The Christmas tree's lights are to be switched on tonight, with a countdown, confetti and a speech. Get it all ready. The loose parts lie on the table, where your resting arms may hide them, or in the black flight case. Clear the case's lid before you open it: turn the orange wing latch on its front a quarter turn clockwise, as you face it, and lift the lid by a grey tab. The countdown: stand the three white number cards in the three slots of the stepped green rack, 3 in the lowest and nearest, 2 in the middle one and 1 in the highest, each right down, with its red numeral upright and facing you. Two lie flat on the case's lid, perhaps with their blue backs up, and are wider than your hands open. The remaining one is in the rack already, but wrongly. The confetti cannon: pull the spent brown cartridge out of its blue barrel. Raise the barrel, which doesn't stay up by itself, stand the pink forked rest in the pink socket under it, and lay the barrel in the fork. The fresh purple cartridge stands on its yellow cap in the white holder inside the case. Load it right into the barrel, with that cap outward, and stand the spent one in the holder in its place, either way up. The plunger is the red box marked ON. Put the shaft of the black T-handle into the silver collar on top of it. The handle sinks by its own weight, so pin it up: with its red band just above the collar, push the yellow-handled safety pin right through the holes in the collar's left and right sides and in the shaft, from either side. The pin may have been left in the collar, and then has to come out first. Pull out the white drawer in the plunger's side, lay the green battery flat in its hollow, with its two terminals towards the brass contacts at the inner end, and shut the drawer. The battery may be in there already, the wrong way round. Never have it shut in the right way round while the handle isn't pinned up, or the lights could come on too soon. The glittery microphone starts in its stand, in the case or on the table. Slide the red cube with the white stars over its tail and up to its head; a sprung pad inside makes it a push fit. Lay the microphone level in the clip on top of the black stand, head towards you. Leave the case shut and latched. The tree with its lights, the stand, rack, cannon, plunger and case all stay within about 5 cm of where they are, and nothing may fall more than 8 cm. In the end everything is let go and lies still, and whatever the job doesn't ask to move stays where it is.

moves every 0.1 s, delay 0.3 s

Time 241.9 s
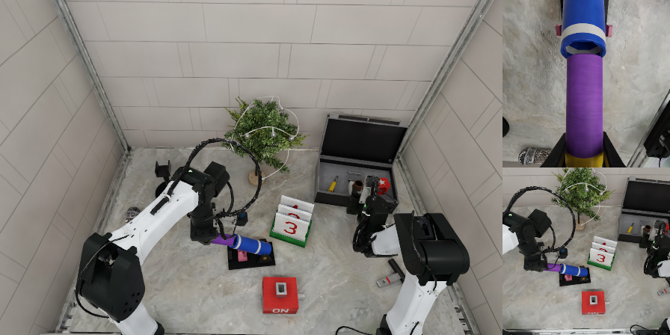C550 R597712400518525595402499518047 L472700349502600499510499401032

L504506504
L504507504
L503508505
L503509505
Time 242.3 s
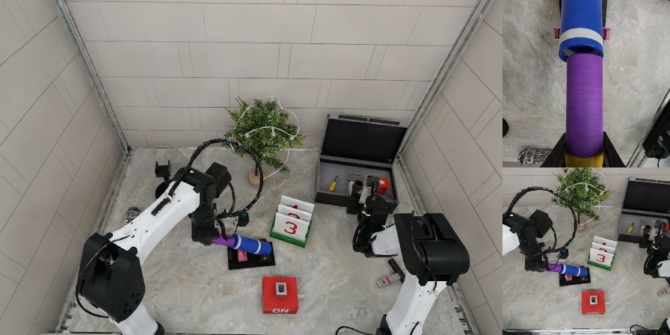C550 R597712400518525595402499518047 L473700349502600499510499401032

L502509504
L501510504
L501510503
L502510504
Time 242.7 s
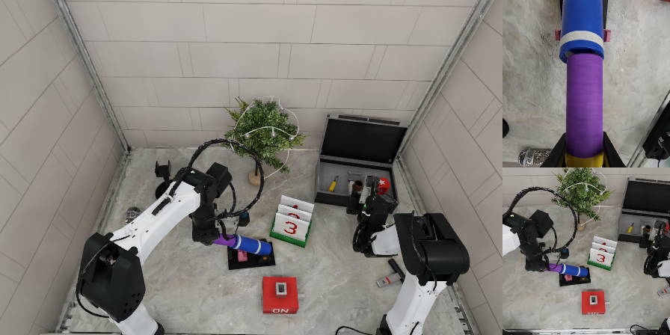C550 R597712400518525595402499518047 L473700349502600500510499401032

L503510504499500502490
L504509503
L504508502499500504490
L504507502498500504490
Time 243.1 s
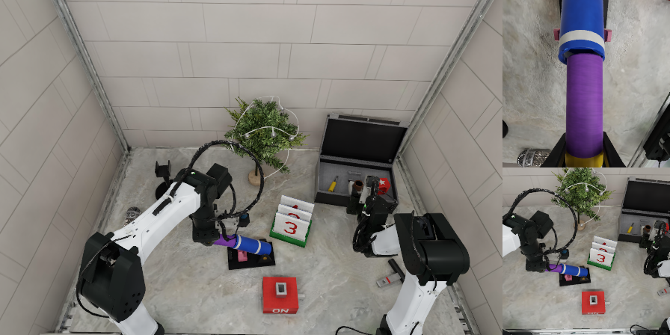C550 R597712400518525595402499518047 L473701349502600500511499401032

L505506502498501504490
L505504502497501505490
L503503501498501504490
L501502500498500503490
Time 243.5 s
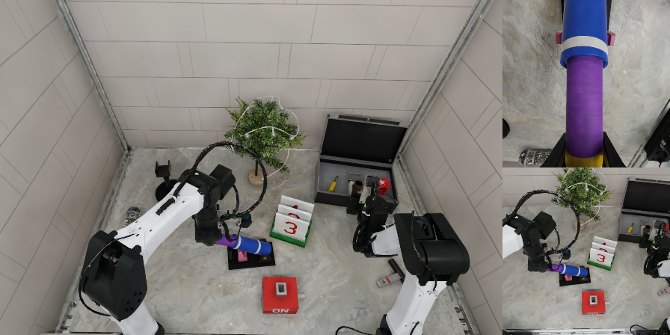C550 R597712400518525595402499518047 L475702350500600500511500401032

L499502500
L499502500
L499502500
L499502500
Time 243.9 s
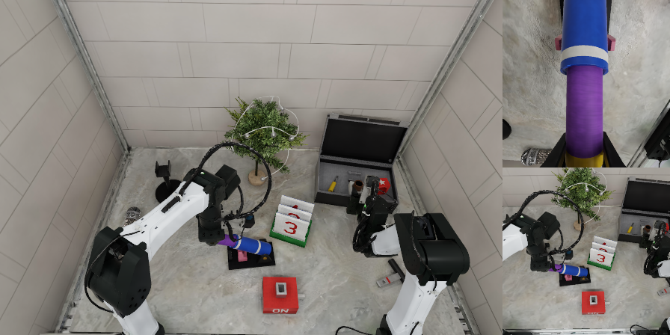C550 R597712400518525595402499518047 L476702350498600500510500400032

L499502500
L499502500
L499502500
L499502500
L499502499
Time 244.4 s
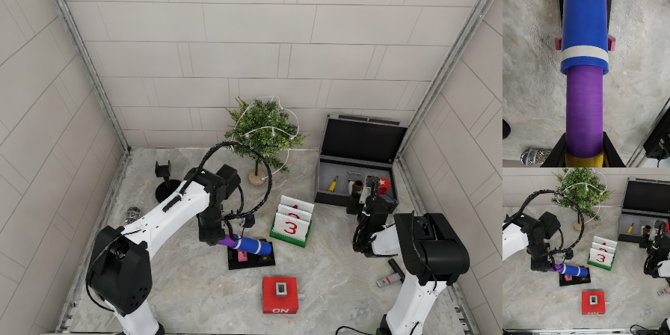C550 R597712400518525595402499518047 L476702350497600499510499401032

L499502499
L499502499
L499501499499500502490
L499500499498500504490
L500500499498500505490
L500499499499500505490
L499498498500499505490
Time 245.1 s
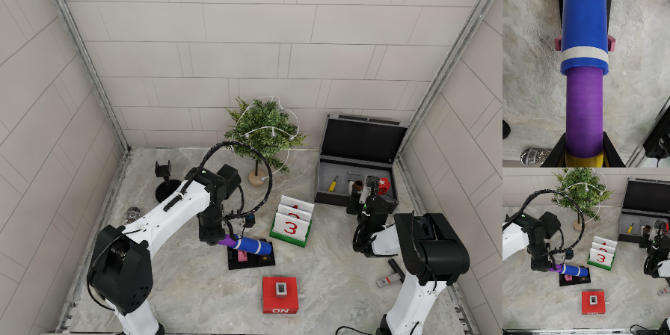C550 R597712400518525595402499518047 L476703350496600498510499401032

L498497498500499504490
L498497498499499504490
L498497499499500504490
L499497499499500504490
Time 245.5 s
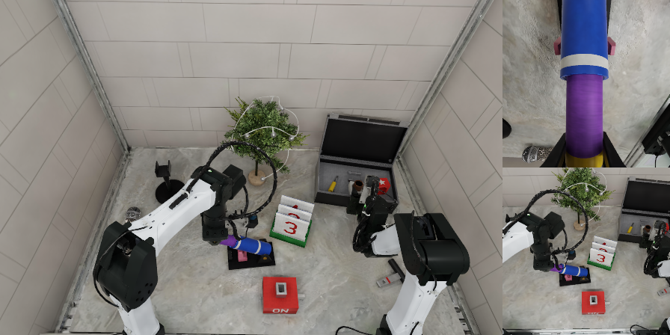C550 R597712400518525595402499518047 L477703350492600498510499400032

L499497499500500504490
L501498500
L503499500
L507502501
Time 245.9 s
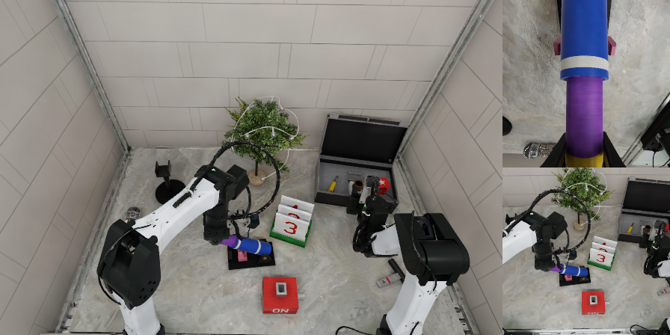C550 R597712400518525595402499518047 L477702350489599497510498400032

L510505502501499500490
L512507502
L513508503
L514509503
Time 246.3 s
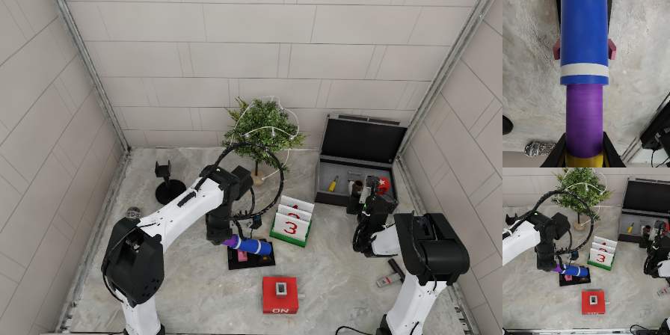C550 R597712400518525595402499518047 L479703350487599497510499400032

L515510503
L514510502
L514510502500500499490
L509507502
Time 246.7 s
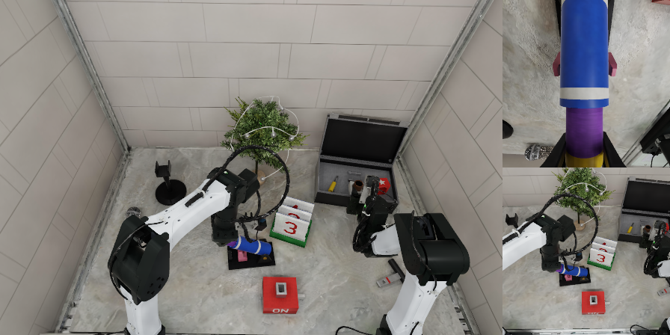C550 R597712400518525595402499518047 L483706351487599498510499400032

L506504501
L503502501
L502501501
L502501501
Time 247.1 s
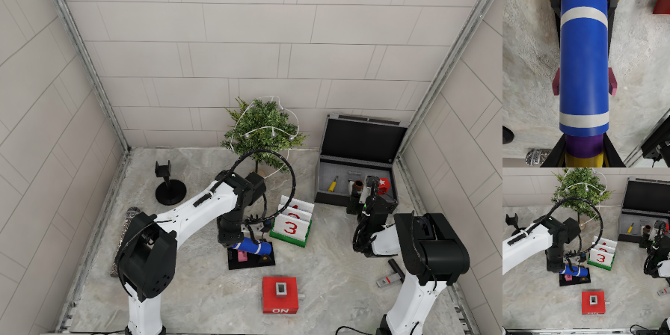C550 R597712400518525595402499518047 L485708351487599498509499400032

L502501501
L502501501
L502501501
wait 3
L501500500500500499517
L501500500500500499517
L501500500500500499513
L501498500
L501497501
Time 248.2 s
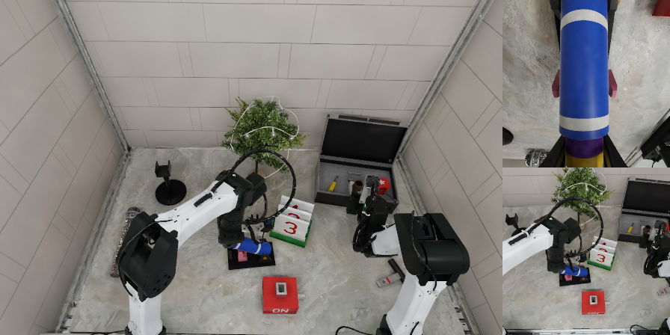C550 R597712400518525595402499518047 L486709351487599497510498400047

L501497501
L501497501
L501497501
L500498501
L500498500
L500498500
L500498500
L499498499
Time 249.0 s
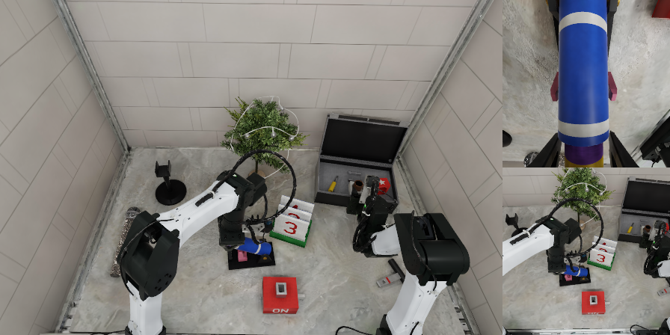C550 R597712400518525595402499518047 L486709351487599497510498400047

L499498499
L500498499
hold
hold
hold
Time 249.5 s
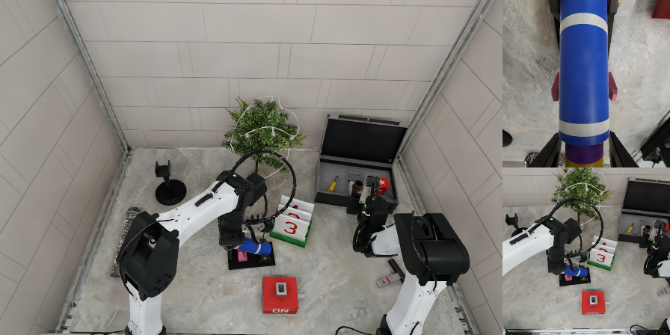C550 R597712400518525595402499518047 L486709351487599497510499400047

hold
R500504499496500500500 L501488500
R500508498492501501500 L502477500
R499508498489501501500 L503469500
R499508497488501502500 L503467500
R499510495486502502500 L500479496497500502500
R500512494485502503500 L498490494496500502500
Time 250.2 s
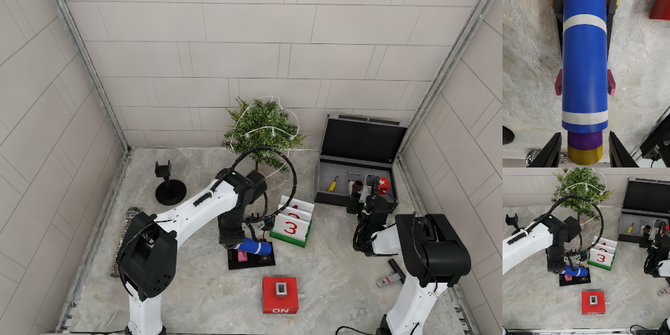C550 R597711400518527595402500518047 L487704352489599499510500400047

R499513493483502503492 L498499494496500503500
R499513492483503503492 L499502496497500502500
R498512490482503504495 L500502498498500502500
R498513489481503504500 L500502498
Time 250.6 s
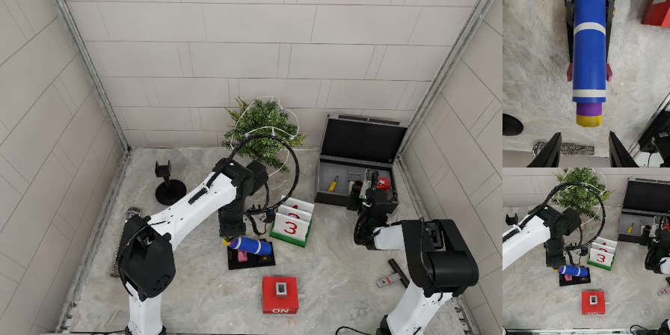C550 R597709401517535592402499519045 L487698352489599499510500400047

R498512488480504504500 L501502499
R497512488479504504500 L501502500
R495513487477505505500 L501503501
R495513487476505505500 L501503501
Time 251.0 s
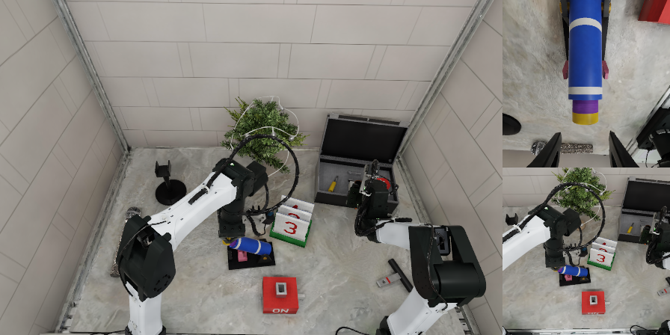C550 R595707400516546587402497520040 L487698351488599498509499400047

R495513487475506505500 L500502501
R495514487475506505500
R494516489474506505500
R493522490472507505500
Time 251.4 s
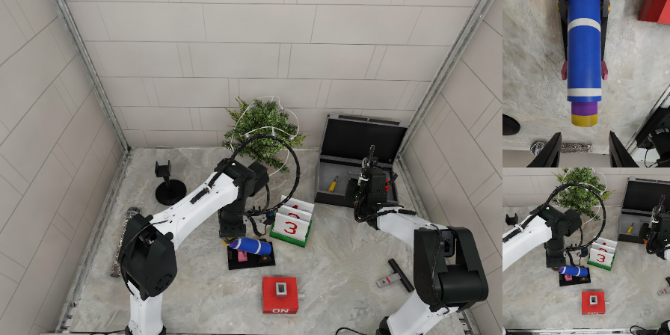C550 R592704401515559580403495523040 L487699351488599497510499400047

R492530492470507505500
R492534491469507504500
R492534489469507504500
R492532489470507504500
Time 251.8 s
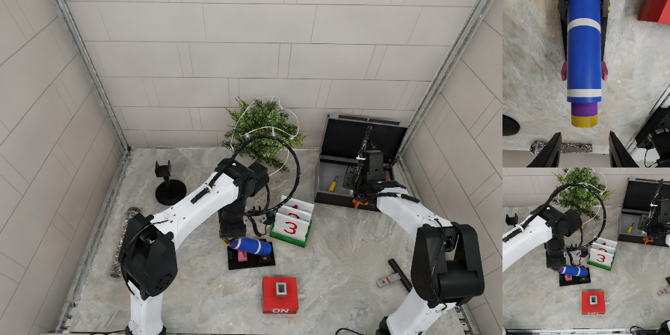C550 R589699405514569571404492528040 L487699351488599497510499400047

R491531488471508504500
R490532487470508504500
R488534485470509504500
R487535484469510504500
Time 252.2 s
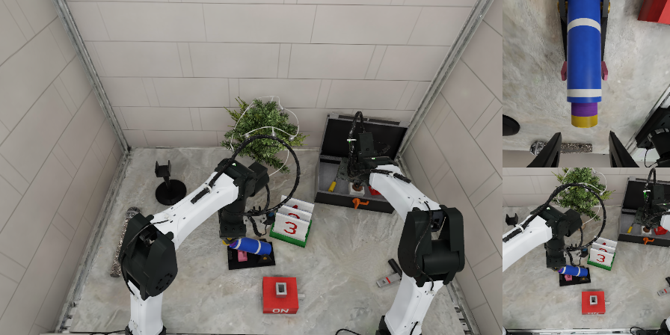C550 R586699409514581557406492534040 L487699351488599497510499400047

R486538487472510504500
R486539490475510503500
R491543489479507502500
R495544488481505500500
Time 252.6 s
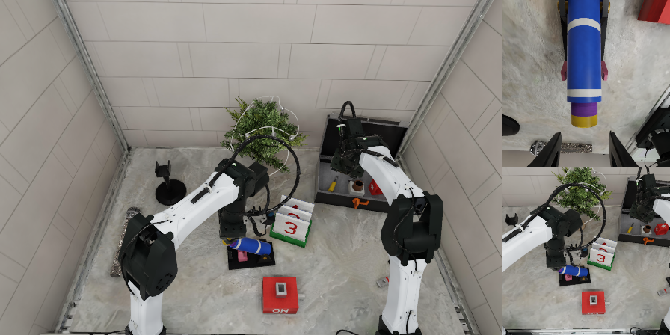C550 R581701414512590542410492542040 L487699351488599497510499400047

R500538484484503499500
R502530485487502499500
R502525484489502499500
R502523485490501499500
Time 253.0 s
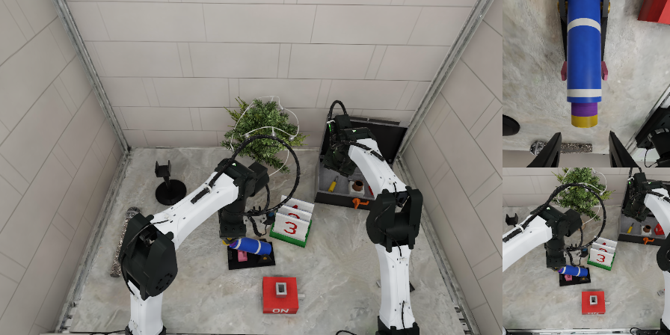C550 R577707416511593534412494547040 L487699351488599497510499400047

R502522485490501499500
R502523485490501499500
R502522486490501499500
R502520489492501499500
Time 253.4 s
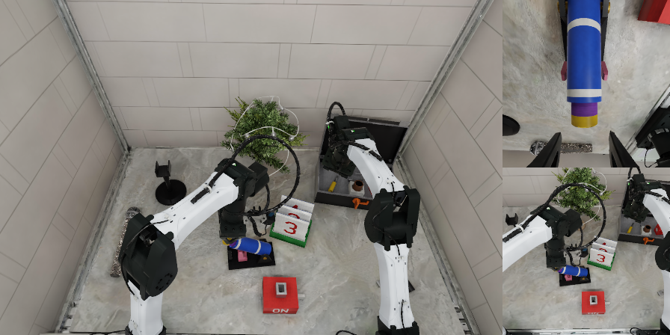C550 R578708415512594532412494548040 L487699351488599497510499400047

R501515492494500499500
R501506496
hold
R500497502
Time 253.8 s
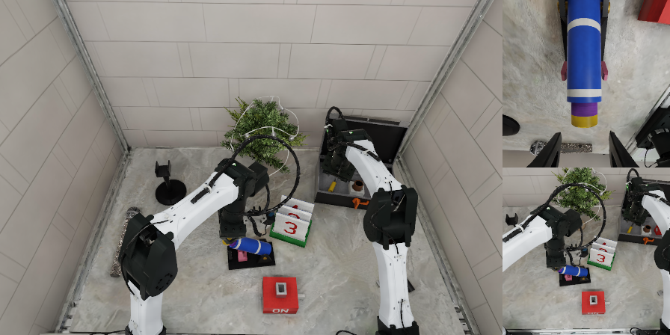C550 R578713412512596525413499549040 L487699351488599497510499400047

R500497502
R500497502
R500497502
R500497502
R500497502
R500497502
R500497502
R500497501
R502505506502500500500
R504512510
R505520509
R506528507
R506530504
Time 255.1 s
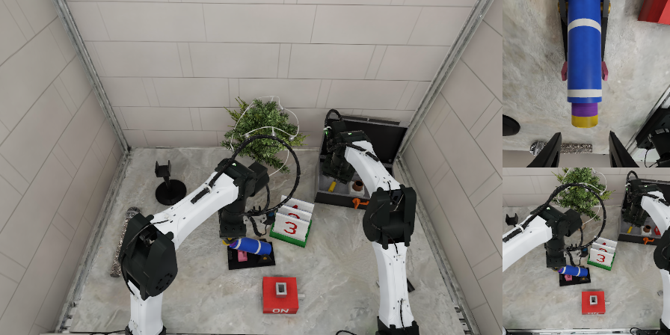C550 R578714413512596525413498549040 L487699351488599497510499400047

R505527503498501500500
R506522503
R506519502
R507516500
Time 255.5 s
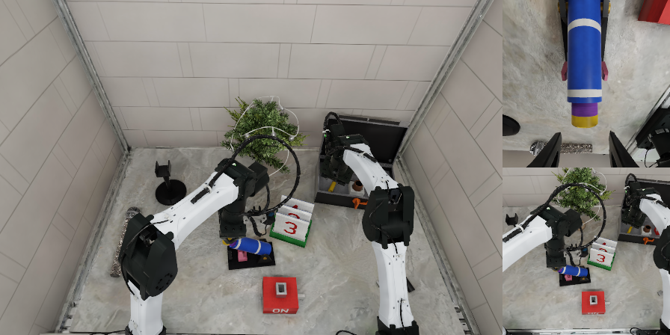C550 R578719414512596526412498548040 L487699351488599497510499400047

R507513500
R507511500
R507510500
R507511499
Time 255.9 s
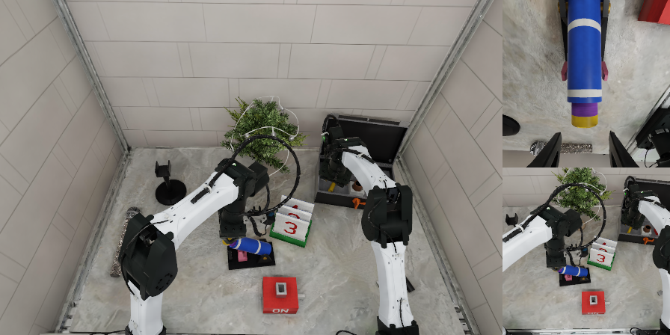C550 R578721415512596526412498548040 L487699351488599497510499400047

R506511499
R506510498
R504507499
R501504499
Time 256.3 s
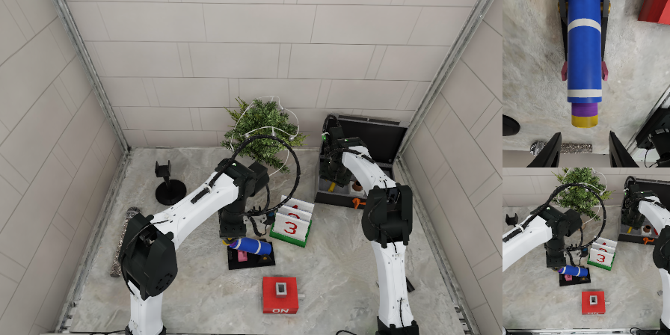C550 R578722415512596526413498549040 L487699351488599497510499400047

hold
hold
hold
hold
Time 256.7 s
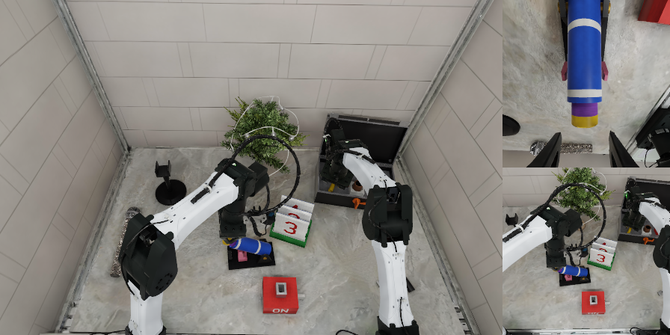C550 R580724414512596524413499549040 L487699351488599497510499400047

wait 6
R500498500499500500460
R500498500499500500460
R499498500500500500482
R499498502500500500486
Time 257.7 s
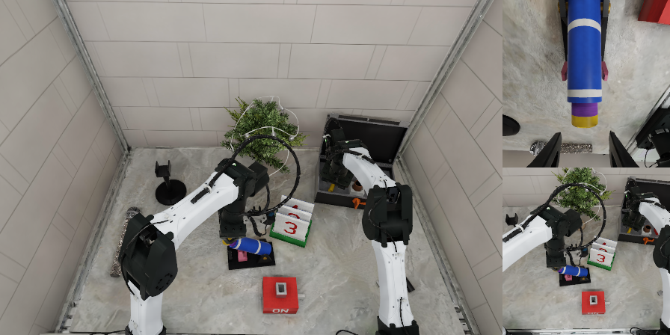C550 R580724414512596524413499549018 L487699351488599497510499400047

R500498502500500500486
R501498502500500500486
hold
hold
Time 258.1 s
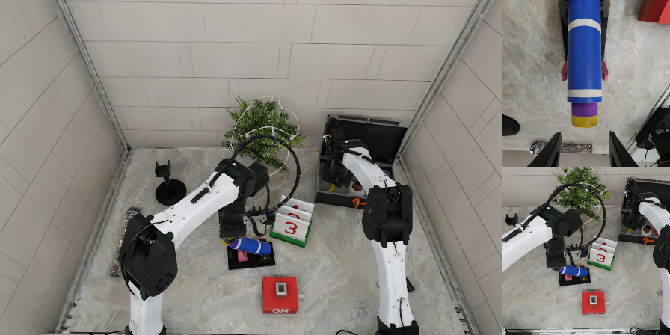C550 R579724415512596524413499549015 L487699351488599497510499400047

hold
hold
hold
R500495497 L508498501501494493500
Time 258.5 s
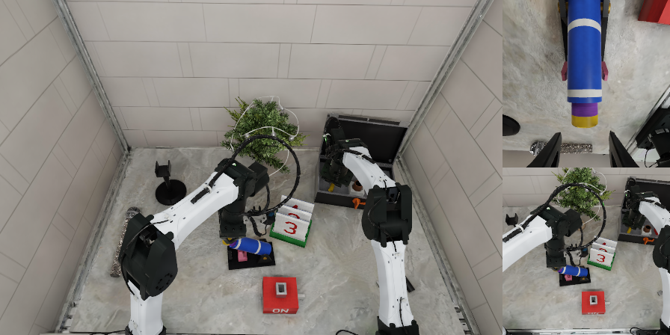C550 R579724415512596524413499549015 L487699351488599497510499400047

R501491494498500500490 L515496503502489485500
R499480498500500500490 L522492504502483476500
R498468502502501501490 L526487503502479470500
R487461507510503507490 L529480503502475464500
R477461506516505512490 L535477504501474460500
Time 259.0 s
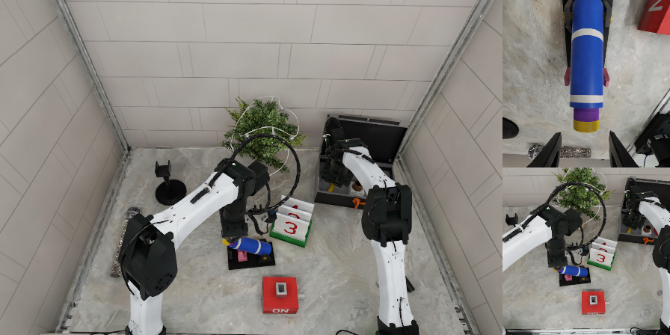C550 R579723414512597522413500549015 L490699352496600498516499401047

R467459497521507519490 L538474505498474457492
R458442496529507524490 L541472507496474455492
R449423495538507530490 L542469507493476453494
R445415493543506535490 L542467507491477453500
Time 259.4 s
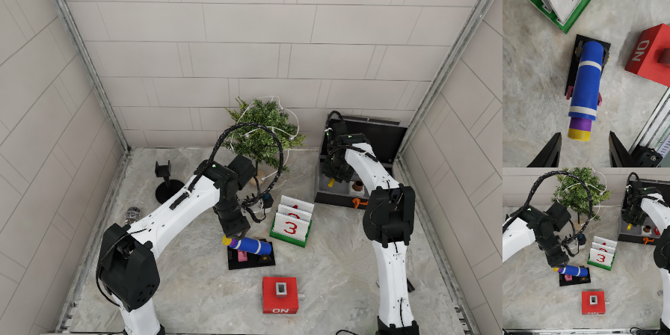C550 R577718413507596527415492552015 L496694352528596502539491408045

R445419483543504538490 L541462508488480452500
R447424476541502539490 L540459509486482452500
R451429474539499538490 L536456510483485452500
R456430474537497537490 L532453510482488452500
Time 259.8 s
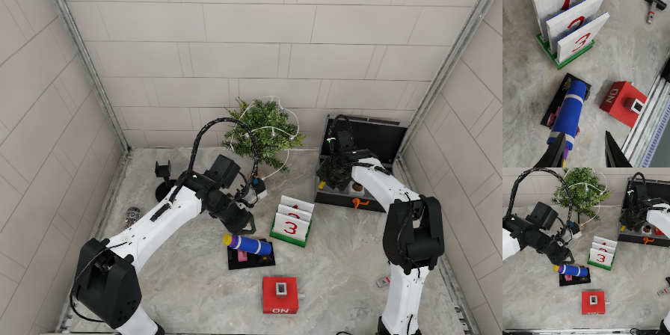C550 R563703404486583554425456549015 L505689353561579505553464423039

R459427473537496537490 L526450510480491453500
R462425470538494538490 L521447508479495454500
R462423462538492540490 L514449505479499459500
R464422455538489543490 L508451502479502462500
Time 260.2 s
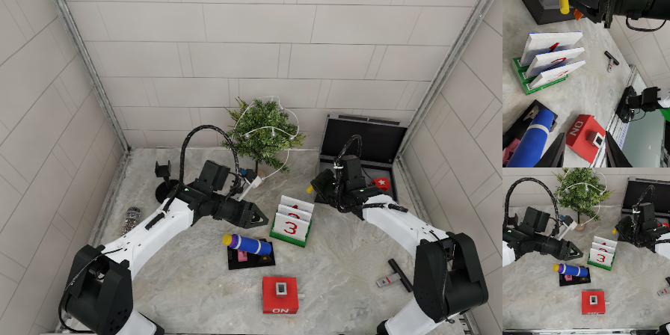C550 R551692392465558574443424532015 L514683355586551506545430445039

R468425452535488542490 L503461500483504470500
R473428450533487540490 L501473500485504476500
R480434453528487536490 L504485498489505485500
R486440454525488532490 L507493495493505490500
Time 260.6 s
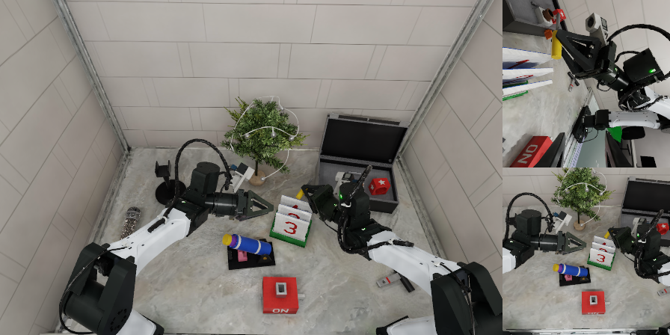C550 R539683379446523581469405506015 L517673358598520503520407468039

R492451462519490525490 L506494495497505494500
R494464468514492519490 L504497494500504495500
R498473478511495513490 L502498494501503497500
R500479484508496509490 L502499494502503497500
